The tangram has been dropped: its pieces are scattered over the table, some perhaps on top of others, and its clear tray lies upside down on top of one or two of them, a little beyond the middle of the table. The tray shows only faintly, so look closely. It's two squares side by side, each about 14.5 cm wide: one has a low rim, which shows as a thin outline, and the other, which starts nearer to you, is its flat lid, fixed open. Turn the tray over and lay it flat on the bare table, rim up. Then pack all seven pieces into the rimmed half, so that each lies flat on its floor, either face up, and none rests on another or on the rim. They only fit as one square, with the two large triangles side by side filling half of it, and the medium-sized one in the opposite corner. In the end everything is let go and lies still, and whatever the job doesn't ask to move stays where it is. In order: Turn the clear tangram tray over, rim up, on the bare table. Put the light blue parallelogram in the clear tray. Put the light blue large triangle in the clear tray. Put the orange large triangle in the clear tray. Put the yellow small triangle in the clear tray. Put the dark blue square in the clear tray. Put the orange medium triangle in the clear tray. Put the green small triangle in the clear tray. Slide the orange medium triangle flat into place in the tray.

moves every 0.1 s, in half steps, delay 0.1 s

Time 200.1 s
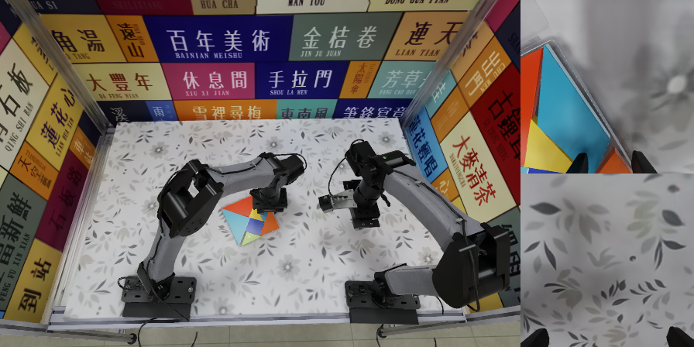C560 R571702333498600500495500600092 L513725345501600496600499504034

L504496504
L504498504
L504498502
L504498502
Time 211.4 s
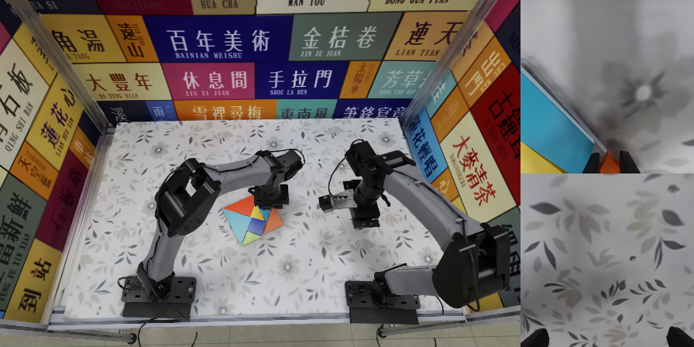C560 R571702333498600500495500600092 L517724348512599497599488500016

L496508494
L496508494
L496508494
L494508494
L494508494
L496506496
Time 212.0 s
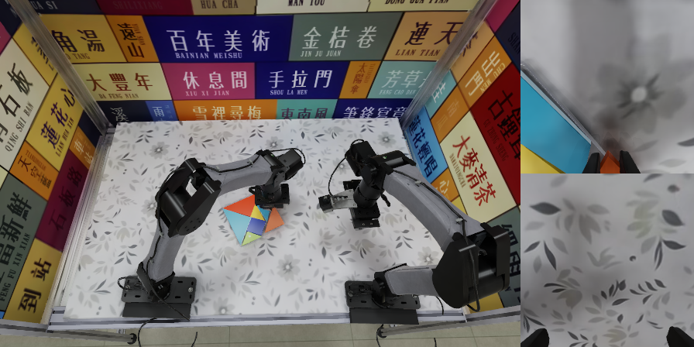C560 R571702333498600500495500600092 L517724348511599496599489500016

L496504496
L496502496
L496500496
L496498496
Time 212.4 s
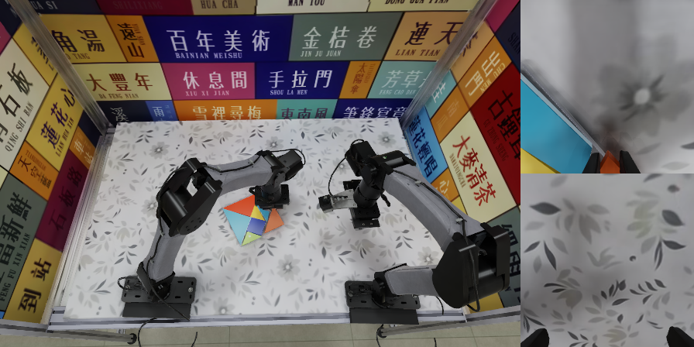C560 R571702333498600500495500600092 L517725348511599496599489500016

L496498498
L498498498
hold
hold
hold
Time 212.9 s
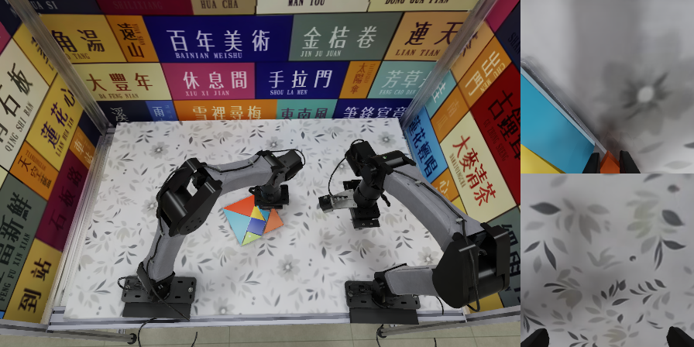C560 R571702333498600500495500600092 L517725347510599495599490501016

hold
L500500500
L500502500
L500502500500500500514
L500502500500500500506
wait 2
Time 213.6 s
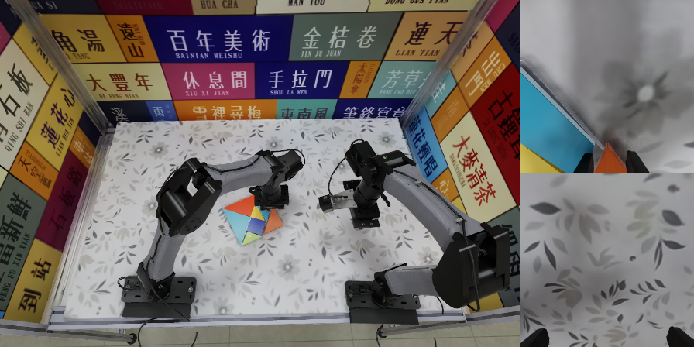C560 R571702333498600500495500600092 L517725347510599495599490501022

hold
hold
hold
L500502500502500500510
L500502500502500500510
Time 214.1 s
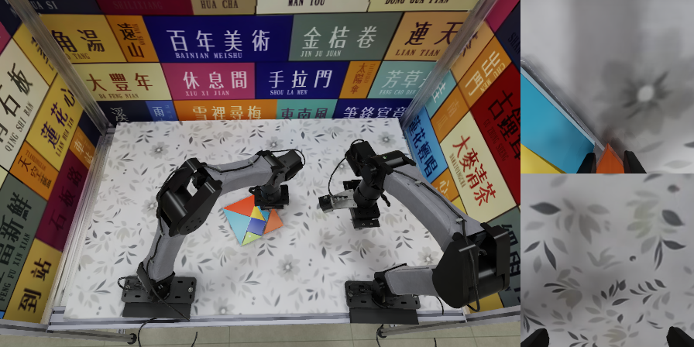C560 R571702333498600500495500600092 L517725347510599495599490501026

L500502502500500500506
hold
hold
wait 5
L500492500502494504530
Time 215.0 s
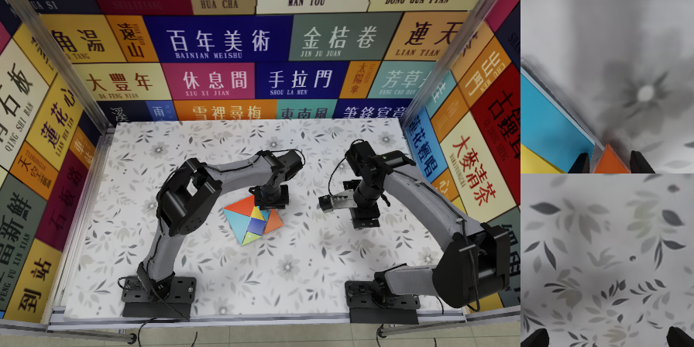C560 R571702333498600500495500600092 L517725347510599495599490501032

L500484500502486506530
L499480488501474514516
L496478474501466520500
L492484461502460526500
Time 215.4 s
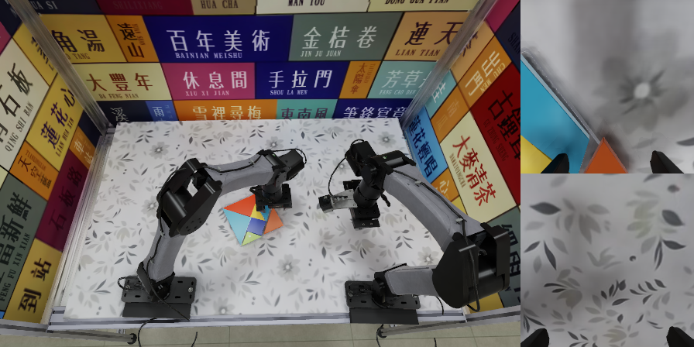C560 R571702333498600500495500600092 L518723346509600495599492509062

L487492459502460526500
L482496469502466524500
L481498479503468522500
L481498485503472520500
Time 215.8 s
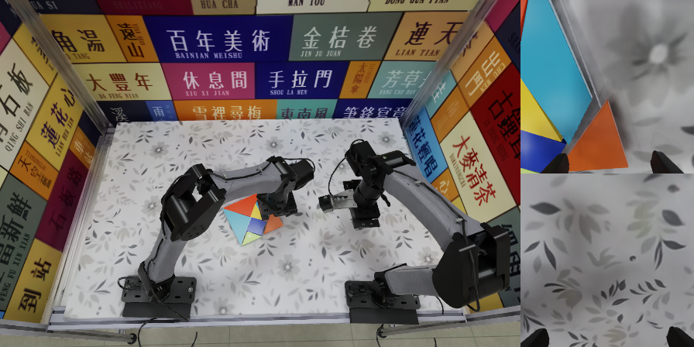C560 R571702333498600500495500600092 L518722340501600495597501524062

L483498485505474518500
L485498483505478518500
L485500489505484514500
L484504495503490512500
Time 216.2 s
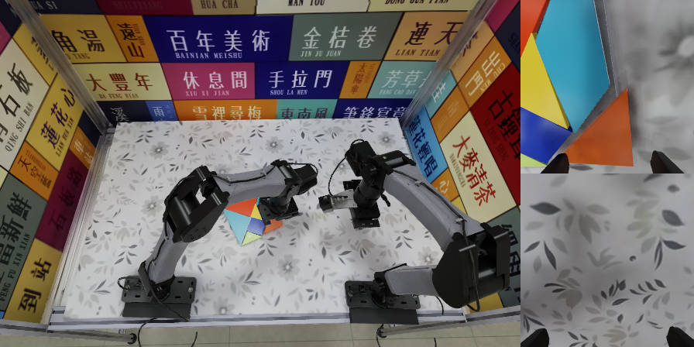C560 R571702333498600500495500600092 L518723337496600496594505533062

L482504501503494510500
L480508501503496510500
L482508501503498510500
L482508501503498510500
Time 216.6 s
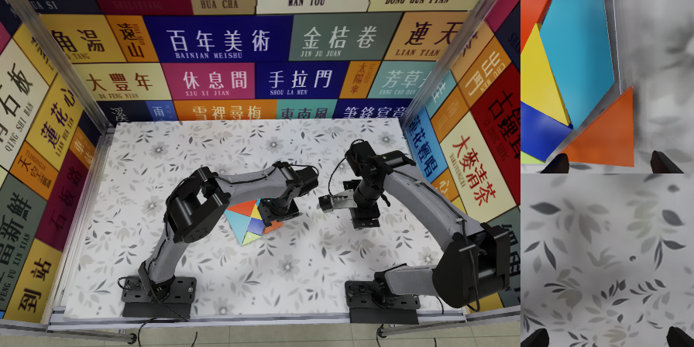C560 R571702333498600500495500600092 L518723337496600496593506536062

L482508501503500510500
L482508501503500508500
L482506501503500508500
L482506501503500508500
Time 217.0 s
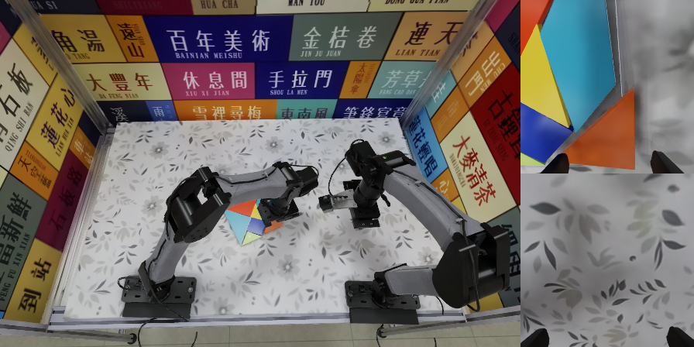C560 R571702333498600500495500600092 L517724337494600496593507536062

L486504501502500506500
L490502499
L492500497
L494500498
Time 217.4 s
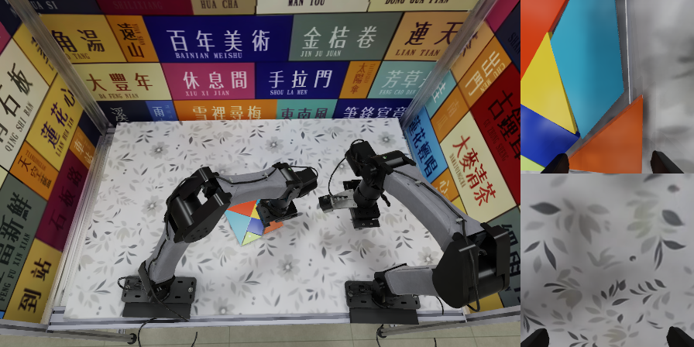C560 R571702333498600500495500600092 L516724337493600497593508536062

L496500498
L496500498
L496498496
L498498496
L498498498
hold
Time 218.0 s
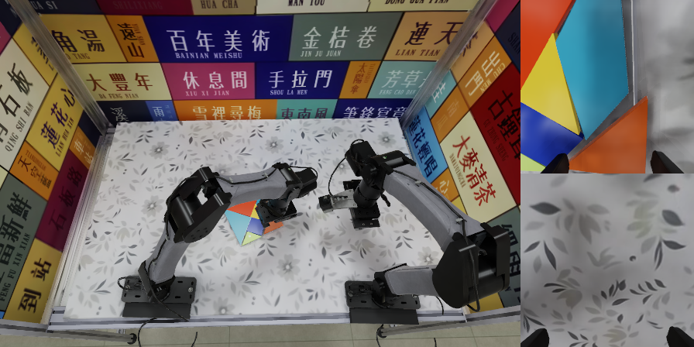C560 R571702333498600500495500600092 L516724337492600497593509536062

hold
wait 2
L502500500500500500492
L502500500500500500492
L502500500500500500495
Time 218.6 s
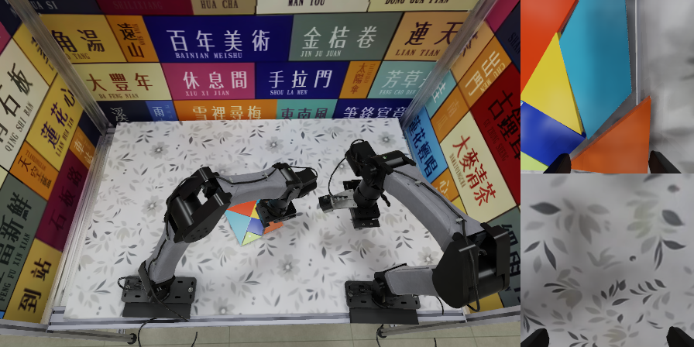C560 R571702333498600500495500600092 L515724337491600497593509536055

hold
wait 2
L502500500500500500493
L502500500500500498493
hold
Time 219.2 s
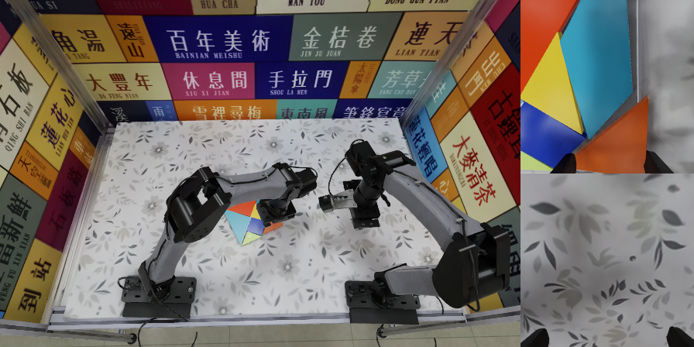C560 R571702333498600500495500600092 L515724337491600496593509537048

hold
hold
hold
L502500500500500498495
L502500500500500500495
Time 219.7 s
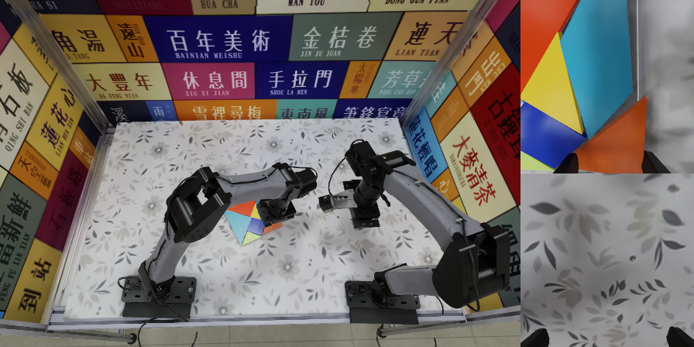C560 R571702333498600500495500600092 L515724337491600496593509537046

hold
hold
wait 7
L502498502502500498508
L502498502502500498508
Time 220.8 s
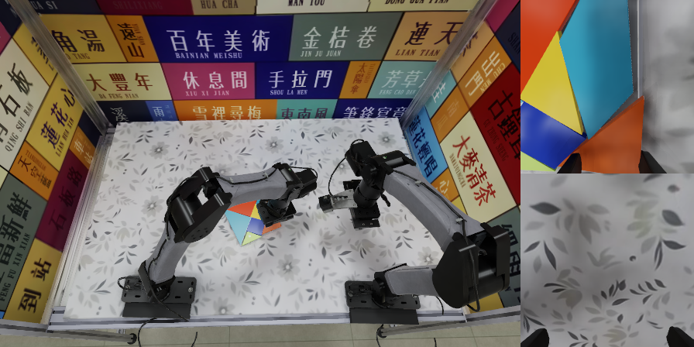C560 R571702333498600500495500600092 L515725337491600496593510537047

hold
hold
hold
hold
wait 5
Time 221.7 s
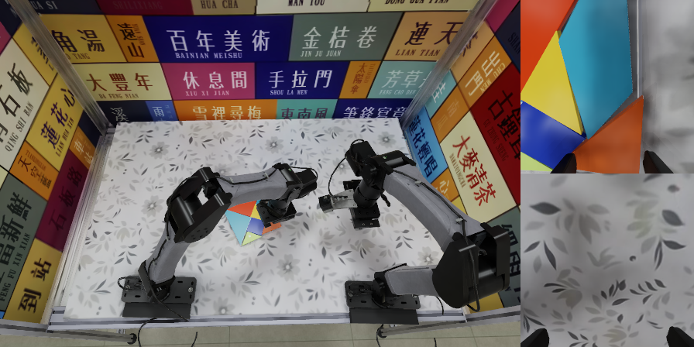C560 R571702333498600500495500600092 L515725337491600497593509537051

hold
hold
hold
L500496500
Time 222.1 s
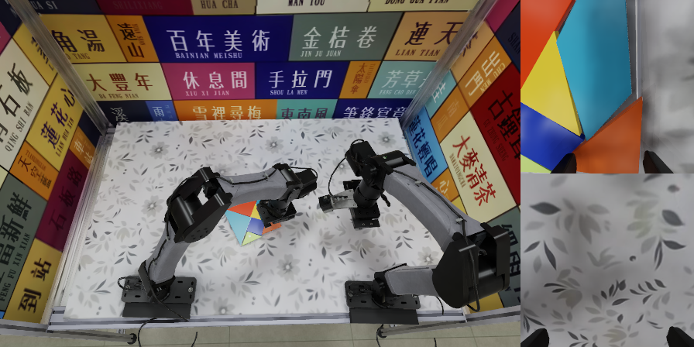C560 R571702333498600500495500600092 L515725337491600497593509537051

L500496500
L500494502500494500500
L500490506500490500500
L497490510500484500500
L495490512500480500500
L495492514500482500500
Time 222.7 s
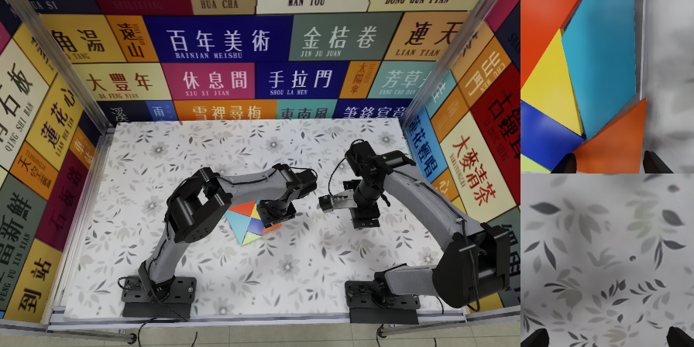C560 R571702333498600500495500600092 L515725337491600497591509540051

L497494512500488500500
L497494510500492500500
L497494510500494500500
L497494510
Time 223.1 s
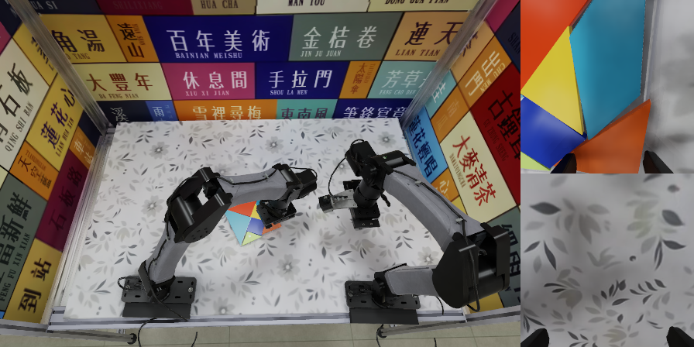C560 R571702333498600500495500600092 L515725337491600497589509544051

L497494510
L497494510
L497494510
L499494508
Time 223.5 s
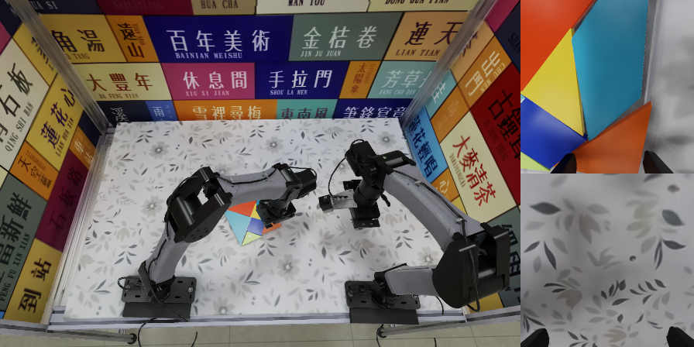C560 R571702333498600500495500600092 L515725337491600497589509545051

L498496504
hold
L496502496
L496502498
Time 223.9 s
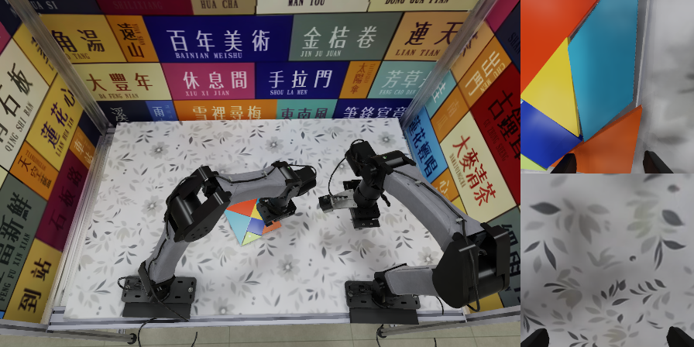C560 R571702333498600500495500600092 L516724339492600497588508546051

L496502498
L496502498
L496502498
L498502498
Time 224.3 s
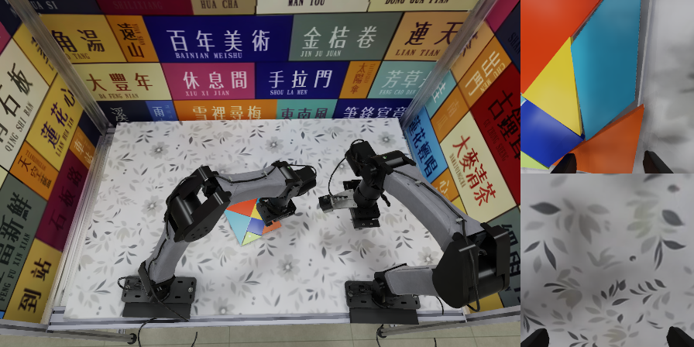C560 R571702333498600500495500600092 L515724338492600497588509546051

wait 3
L500504502
L498504504
L498506504
L498506504
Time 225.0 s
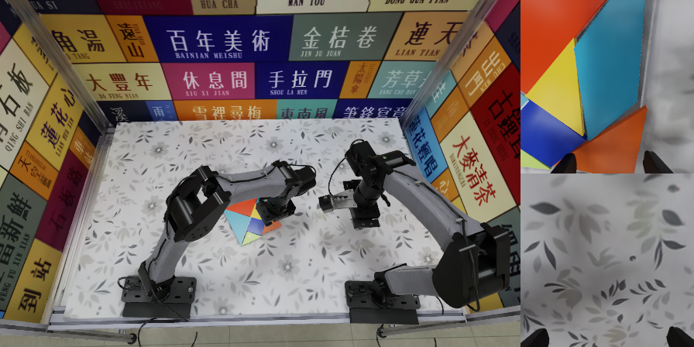C560 R571702333499600500495500600092 L515724339492600497588509546051

L500506502
L500506500
L500506500
L500506500
L500506500
L500506500
L500506500
L500506500
L500506500
L500506500
L500506500
L500506500
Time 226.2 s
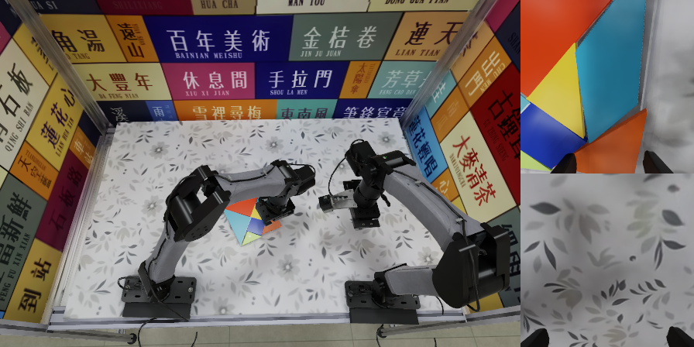C560 R571702333499600500495500600092 L515724339491600496588509546051

L500506500
L500504500
hold
hold
hold
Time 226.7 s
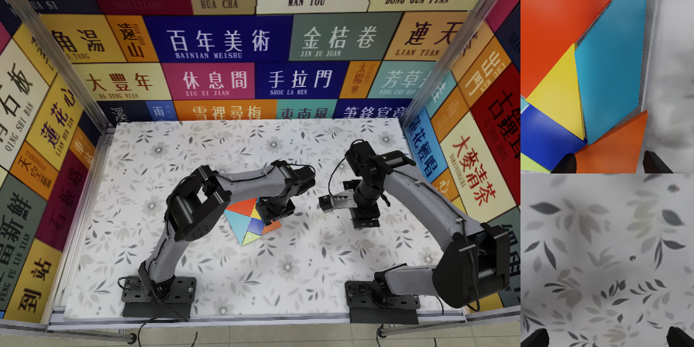C560 R571702333499600500495500600092 L515725339491600496588509546051

hold
hold
hold
L500498500500500500495
L500498500500500500495
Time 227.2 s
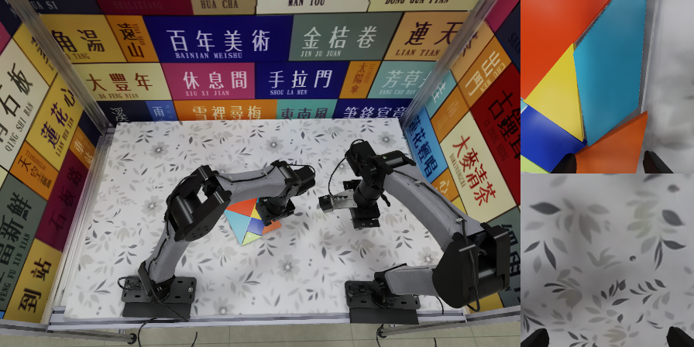C560 R571702333499600500495500600092 L515725339491600496588509546050

L500498500500500500492
L500498500500500500495
hold
hold
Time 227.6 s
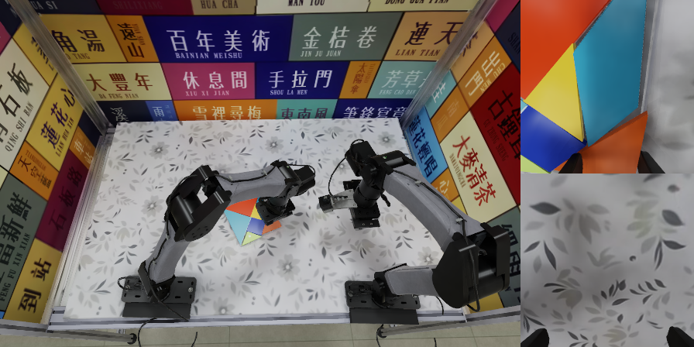C560 R571702333499600500495500600092 L515725339491600496588509546042

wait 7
L500498500500500500494
L500498500500500500494
hold
hold
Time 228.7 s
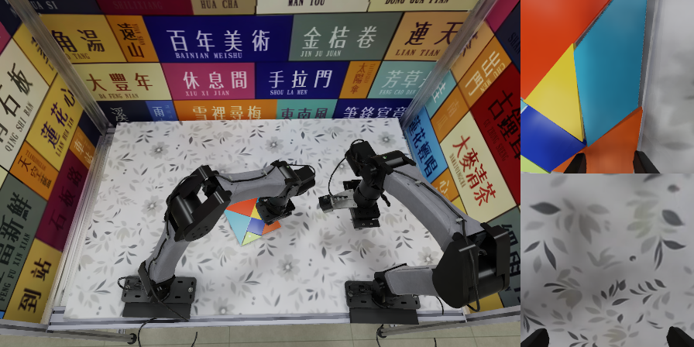C560 R571702333499600500495500600092 L515725339491600496588509546036

hold
hold
L500498500500500500510
L500498500500500500510
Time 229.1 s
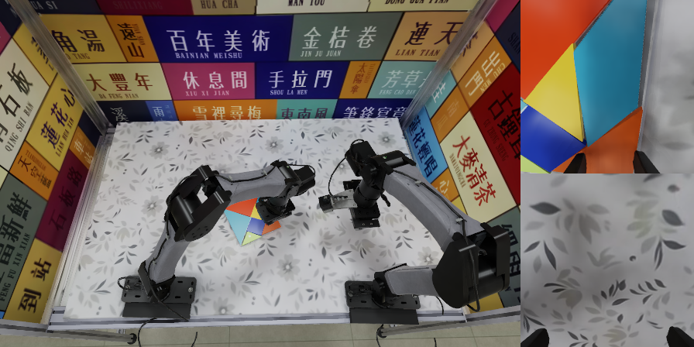C560 R571702333499600500495500600092 L515725339491600496588509546040

L500498500500500500505
hold
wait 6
L500474500
L500450500
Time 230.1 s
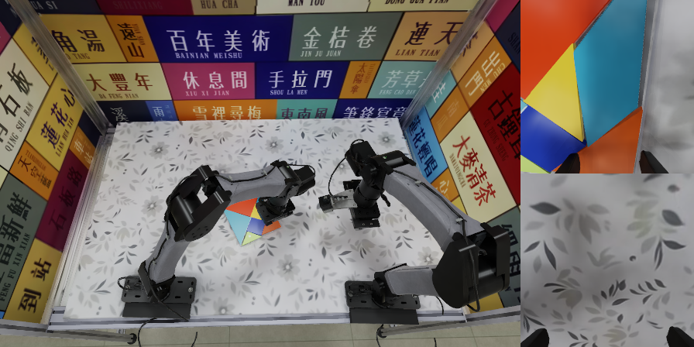C560 R571702333499600500495500600092 L515725339491600496588509546046

L466422500500500498540
L430404499500500496540
L402412496500500496527
L396428491500500496507
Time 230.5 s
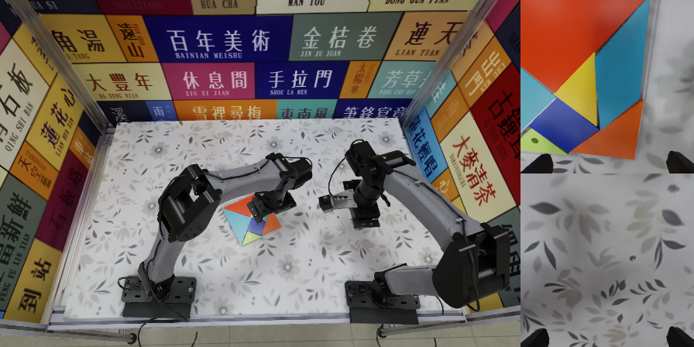C560 R571702333499600500495500600092 L508714341494600498588507548088

L401456488
L429480485
L431484488
L427480489500506498500
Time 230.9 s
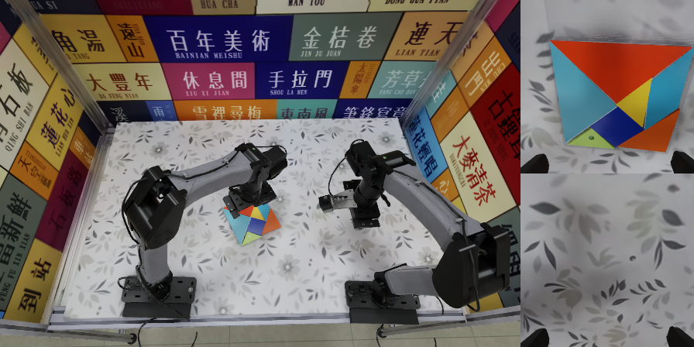C560 R571702333499600500495500600092 L495709341494600497587507548091

L412476490502504496500
L432476494502504494500
L434480494502506494500
L430486492502508496500
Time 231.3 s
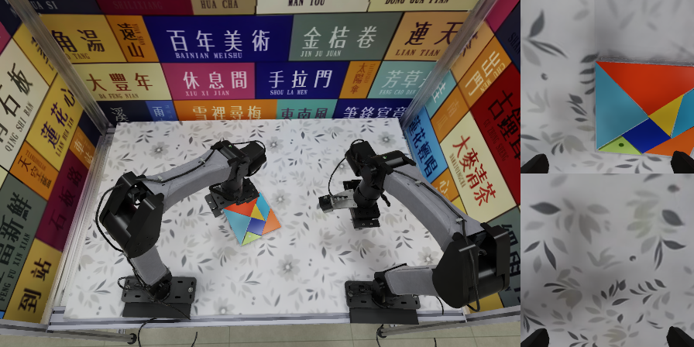C560 R571702333499600500495500600092 L484706341495600497587506549091

L418488491500506496500
L436486494502506494500
L446486493502508494500
L455492487500508496500
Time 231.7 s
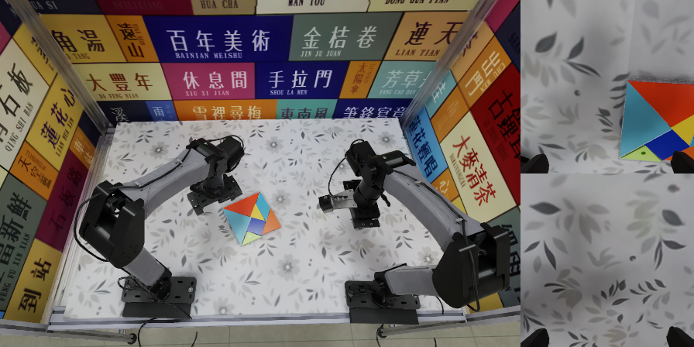C560 R571702333499600500495500600092 L472704342497600498587504549091

L457494487500506496500
L463492488500506496500
L471492486500506496500
L477494486500506496500
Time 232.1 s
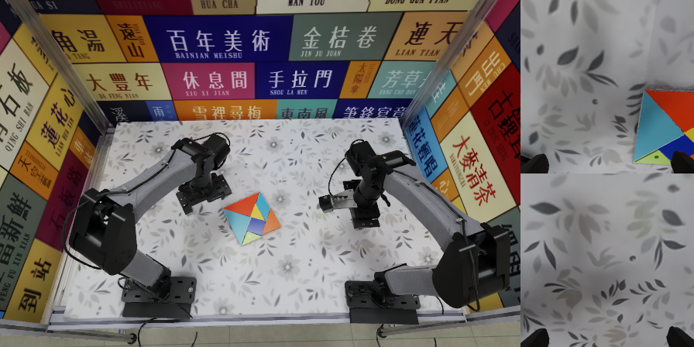C560 R571702333499600500495500600092 L465703342497600499588503548091

L479496485498504496500
L481496487
L483496487
L483496485
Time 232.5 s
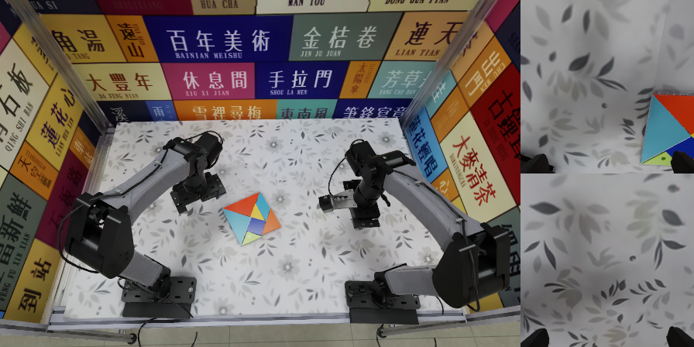C560 R571702333499600500495500600092 L462703342497600499588503548091

L489496483
L495498484
L499498486
L501500486
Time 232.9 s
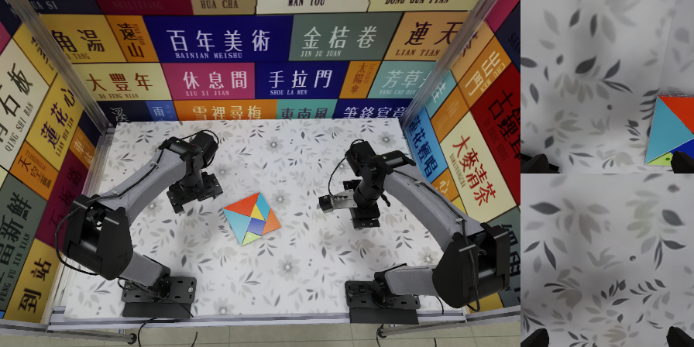C560 R571702333499600500495500600092 L460702342497600499588503547091

L501500486
L501500486
L503498488
L502498494
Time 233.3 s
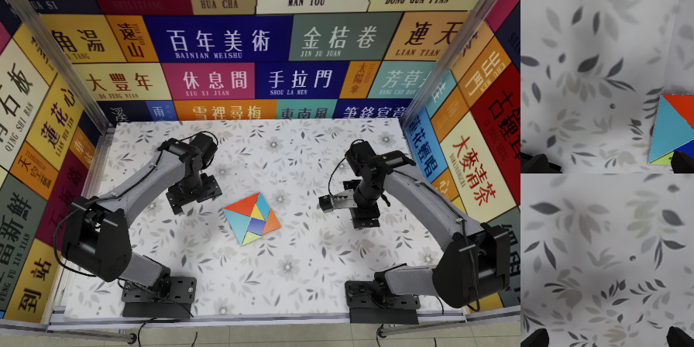C560 R571702333499600500495500600092 L460702341498600499588502547091

L502500496
hold
hold
hold
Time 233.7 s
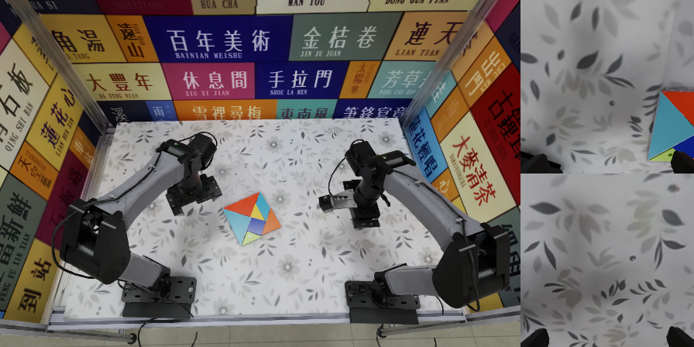C560 R571702333499600500495500600092 L460702340499600498588502547091

hold
hold
hold
hold
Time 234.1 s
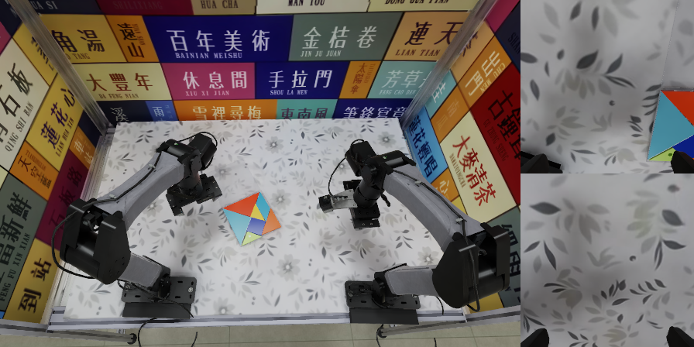C560 R571702333499600500495500600092 L460702340499600498588502547091

hold
hold
hold
hold
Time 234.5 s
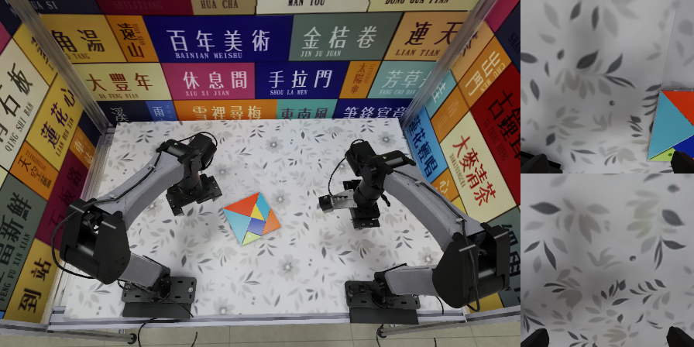C560 R571702333499600500495500600092 L460702340499600498588502547091

hold
hold
hold
hold
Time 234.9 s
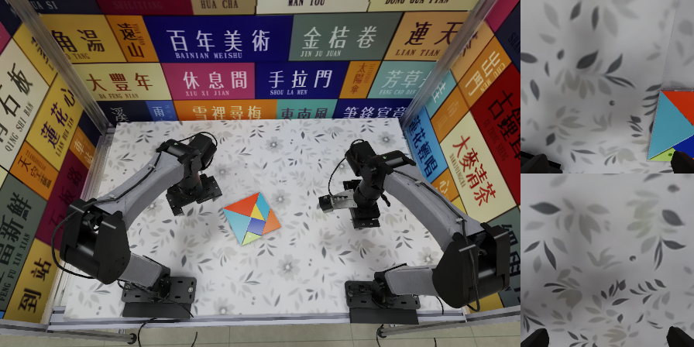C560 R571702333499600500495500600092 L460702340499600498588502547091

done
